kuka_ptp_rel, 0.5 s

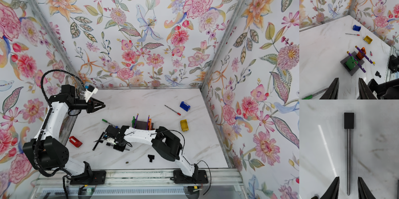R joints 67 123 94 -45 -2 -7, 179 133 49, 7 25 -96, 96 -27 0, 31. L joints 11 89 86 -66 60 41, 342 222 292, 34 -81 -48, -76 -54 36, 33. Camera -120 -61 901, 64 0 -77, -1 -100 0

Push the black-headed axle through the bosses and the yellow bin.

R: PTP_REL {A1 0.18, A2 2.95, A3 0.28, A4 2.54, A5 0.04, A6 0.16}
R: GRIP(30.8)
L: GRIP(33.8)
